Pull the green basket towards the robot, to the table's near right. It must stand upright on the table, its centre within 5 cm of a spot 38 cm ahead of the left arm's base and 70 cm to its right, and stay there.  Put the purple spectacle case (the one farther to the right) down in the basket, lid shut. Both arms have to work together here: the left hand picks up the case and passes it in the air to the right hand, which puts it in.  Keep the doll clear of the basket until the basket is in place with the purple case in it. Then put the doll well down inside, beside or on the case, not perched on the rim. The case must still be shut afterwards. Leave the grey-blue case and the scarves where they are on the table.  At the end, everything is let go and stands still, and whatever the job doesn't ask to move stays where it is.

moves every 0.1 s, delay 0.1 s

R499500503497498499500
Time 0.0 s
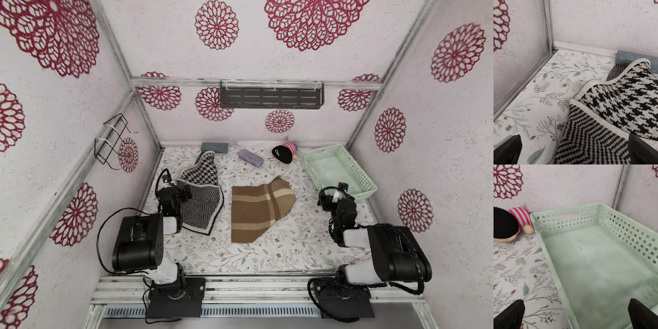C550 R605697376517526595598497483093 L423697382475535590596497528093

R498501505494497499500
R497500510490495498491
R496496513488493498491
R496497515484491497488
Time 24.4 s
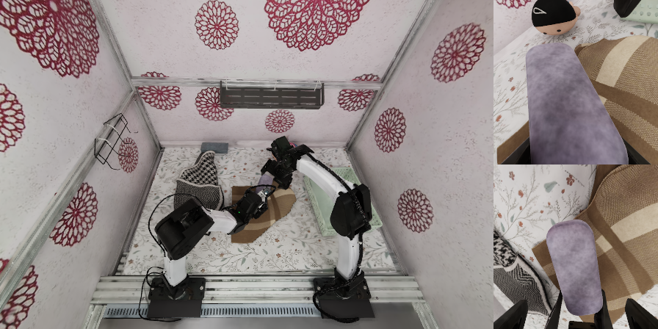C550 R533687383471593522579537451088 L521705373539551577572535440065

R500512497496499499500 L506487501503502496490
R500512498496500499500 L506487501503502497490
R500512497496500499500 L506488500502502497490
R500512498496500499500 L505488500502502497490
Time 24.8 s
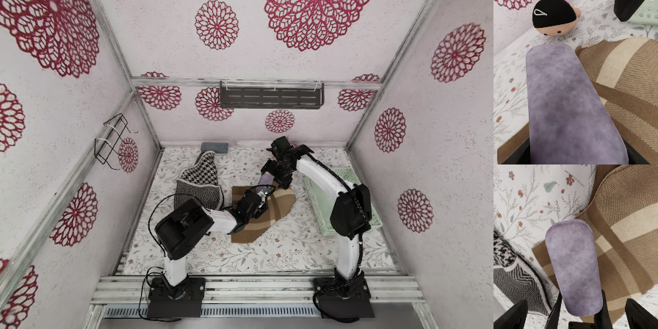C550 R533688383471593522579536451088 L521705373539551577572535440065

R500511497496499499500 L505488500502502497490
R500511497496499499500 L505488500502502497490
R500510497496500499500 L505488501502502497490
R500509498496500500500 L505488501502502497490
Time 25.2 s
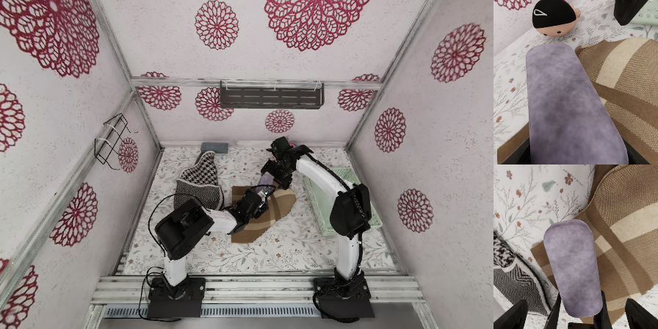C550 R534688383471593521580536451088 L521705373539551577572535440065

R500509498497500500500 L505490501502502497490
R500509498497499500500 L504491501502501498490
R500509498497499499500 L504492501502501498490
R500509498497500499500 L504492501502501498490
R500509502498496499500 L504492501502502498490
R500509505499493498500 L504492501502502498490
R500511509500489497500 L504492501502501498490
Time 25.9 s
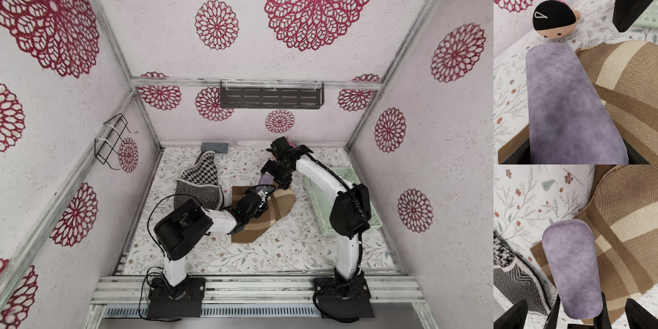C550 R533688383471593521580536452088 L521704373540550577572535440065

R499513511501486497500 L504492501502501497490
R498520512501486497500 L504492501502501497490
R498526512501487497500 L504492501502501497490
R496532511500491498500 L504493501
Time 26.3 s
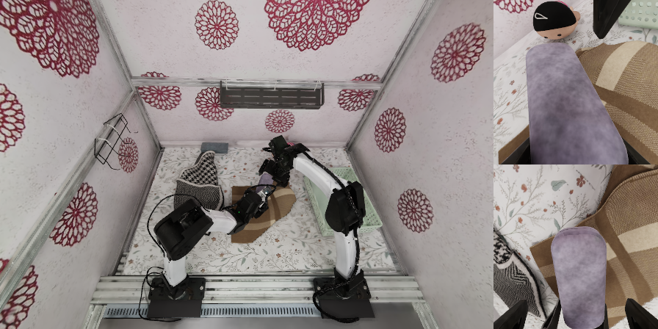C550 R532691386471594520586535462088 L522704373540550577572535440065

R494534512500493499500 L503493500
R493532511500496500500 L503493500
R494531508 L503494500
R496525504499498500491 L503494500
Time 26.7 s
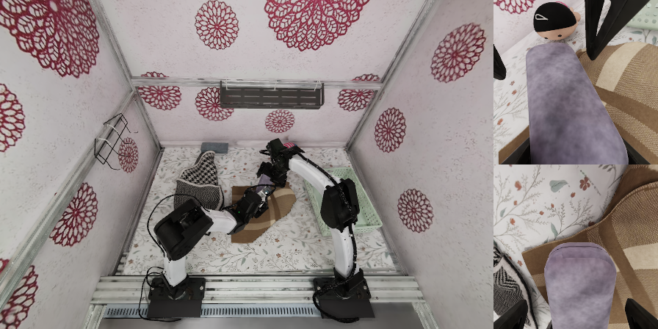C550 R530698389471594519588534467088 L522704373540549577572535440065

R498519501499498500491 L503494500
R499515500499498500460 L503494500
R500514499498498500460 L503494500
R500513499498498500460 L503494500
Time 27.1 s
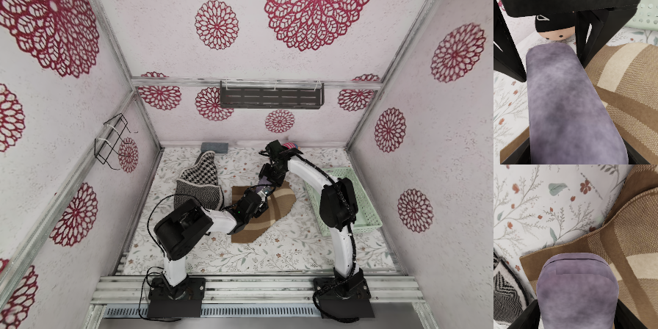C550 R530700390471594520588534467062 L521703373540549578572535441065

R500512499498498500460 L504494500
R499512499498498500460 L504495500
R499512499498498500460 L504495500
R499512499 L504495500500502498528
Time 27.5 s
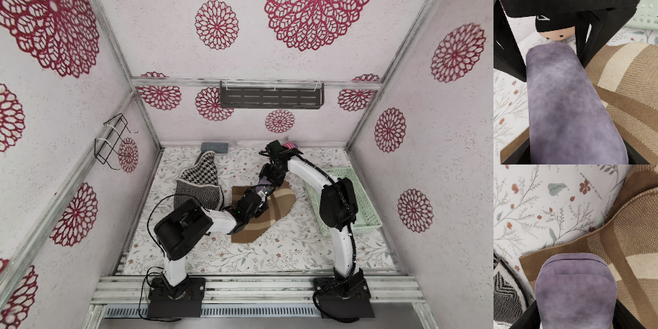C550 R530700390471594520588534467061 L521703373540549578572535441065

R499512499 L504494500500502498528
R500512499 L504495500500502498525
R500511499 L501499500
R500507498 L500503500
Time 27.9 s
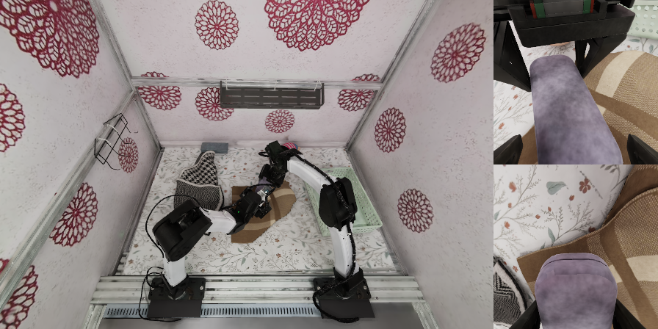C550 R530702390471594519588534468061 L523701373542547578572534440092

R499504499 L499504500
R503499505 L495505492
R508495510 L492505485
R518491510499498499490 L486505474
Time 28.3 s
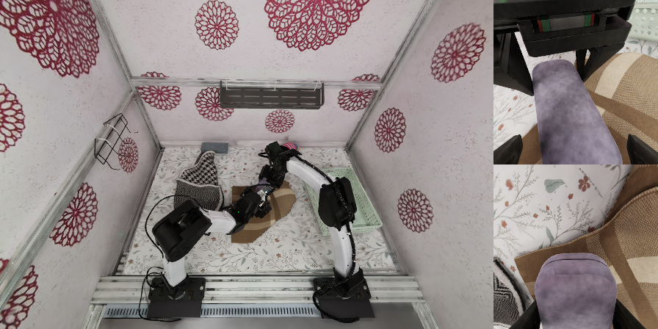C550 R530703391471594518589534468061 L522701372543546577572534440092

R529486509499498498490 L482504468
R540486498498496496490 L477503466499498502500
R544486489498494495490 L474501468499497501500
R539486483498494496490 L476502474499496501500
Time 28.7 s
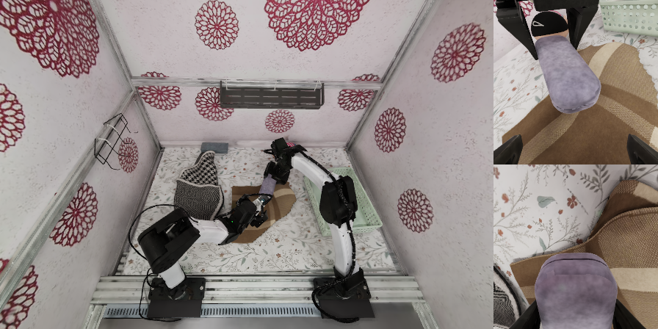C550 R538702394473595517590531469061 L518700361546546576570534437092

R538481476499493496490 L478503480498495502500
R538477474501493497490 L479505483497495503500
R540476472501492497490 L477507482497496504500
R532479478502494497490 L479511486496496505500
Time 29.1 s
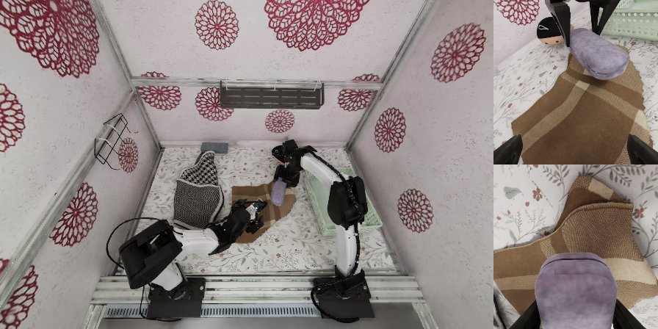C550 R549702388477596512593526474061 L513696354547543577571533438092

R532482479501494497490 L481513488496496505500
R534485476501493496490 L483514490495496506500
R540485472500493496490 L481515488495496506500
R534484477501495496490 L483514491496496506500
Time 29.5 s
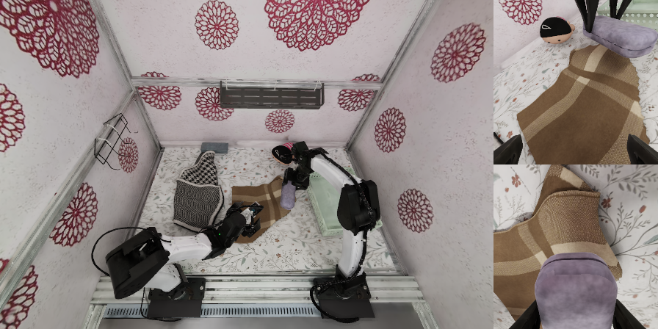C550 R559700382478597510595523479061 L510695350547543577572533438092

R534483479501494496490 L487515495496497506500
R536486478500493495490 L489516498496497506500
R543488474499493494490 L491517499495497506500
R536489478499495495490 L491516499496497506500
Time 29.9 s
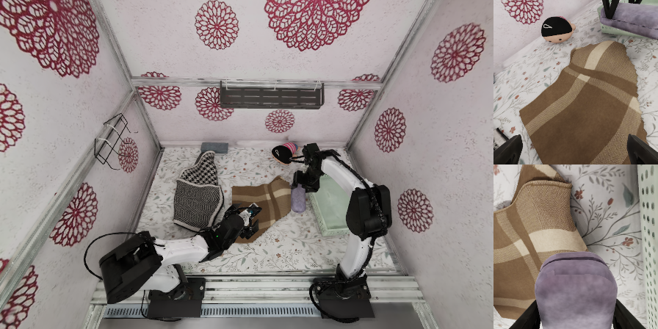C550 R569698377481598509596521484061 L508694348546543577572533439092

R537488480499494495490 L491515499496497505500
R538489482499493495490 L491514499496497505500
R546491481499492494490 L491515499496497505500
R536491482499494495490 L492514499496497505500
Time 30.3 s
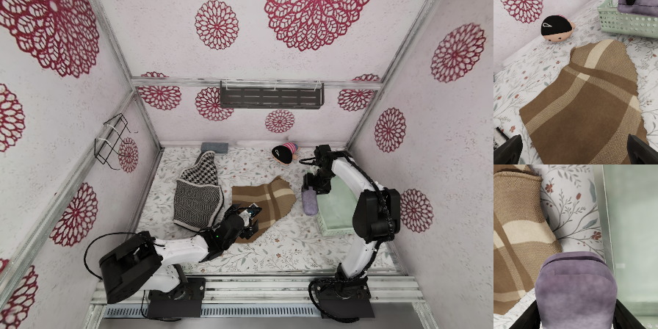C550 R582697374484599507598516488061 L508694348546543577571533439092

R536491485499493495490 L492515499496497505500
R537492487498493495490 L492514499496497505500
R545493488498492494490 L492514499496497505500
R537493489498494495490 L492514499496497505500
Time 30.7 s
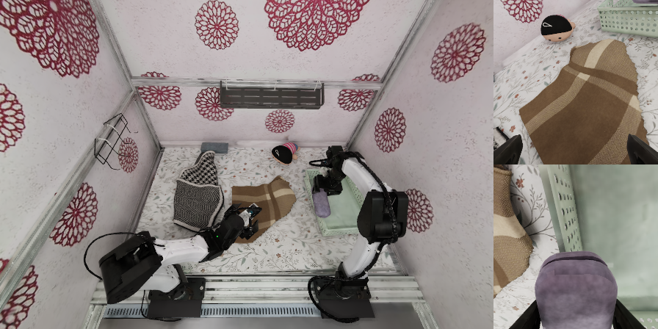C550 R594697372488599506599512493061 L508695348546544577571533439092

R537493491498493495490 L492514500496497505500
R537493493498492495490 L492514500496497505500
R544494495497492495490 L493512500497497504500
R537497495497494495490 L494510500498497503500
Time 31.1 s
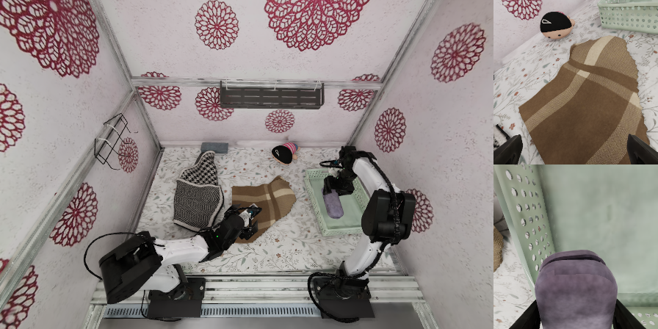C550 R604696371492599506600508498061 L508695348545545577571533438092

R536503493496493495490 L494510500498497503500
R536505492495493495490 L494510500498498503500
R538506494496493496490 L495510500498498503500
R540513495496494496490 L495510500498498503500
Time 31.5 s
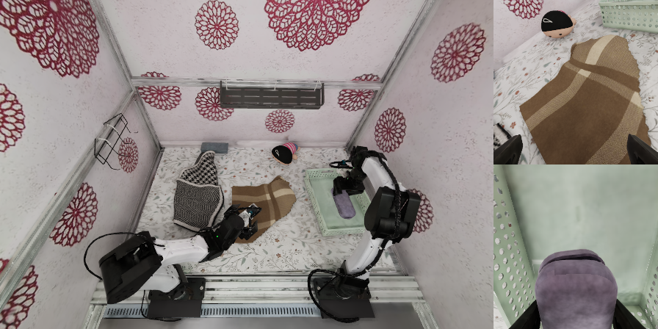C550 R617698372496600504600504503061 L507696348545545577572534439092

R537521495497494496490 L496509500498498503500
R526518497498495497490 L495509500498498503500
R518527498498496497490 L495509500498498503500
R511532497498497498490 L496509500498498503500
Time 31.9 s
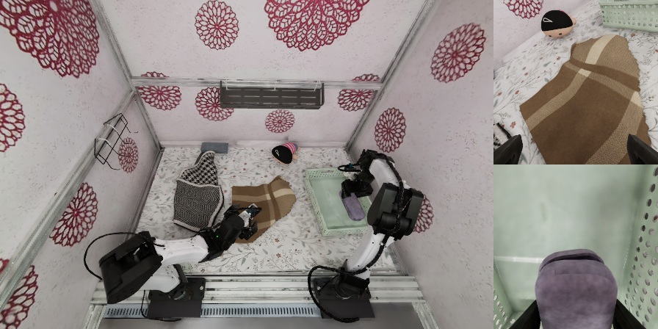C550 R626703372499600503600501507061 L507696348545545577572534439092

R509534496498498499490 L495509500498498503500
R508531496 L495509500498498503500
R508524498 L496509500498498503500
R507519498 L496509500498498503500
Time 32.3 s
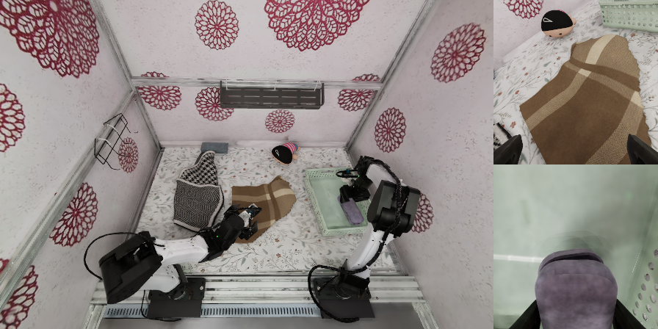C550 R628713371499600501600501509061 L507696348545545577572534439092

R506517498 L495509500498498503500
R505515496 L496509500498498503500
R504514494 L496509500498498503500
R504513493 L496509500498498503500
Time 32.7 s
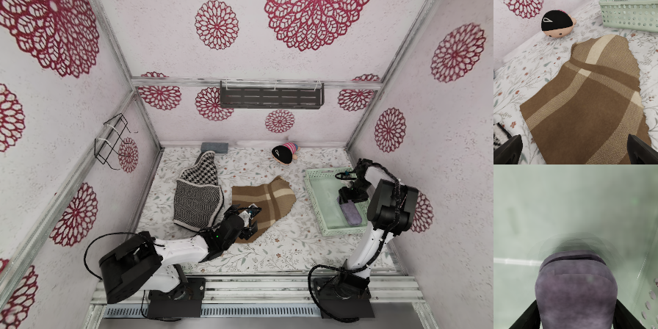C550 R628717373500600503600500510061 L507696348545545577572534439092

R503513492497501500490 L496509500498498503500
R503513493497501500490 L496509500498498503500
R503512492497501500490 L496509500498499503500
R503512491496501500490 L497509500498499503500
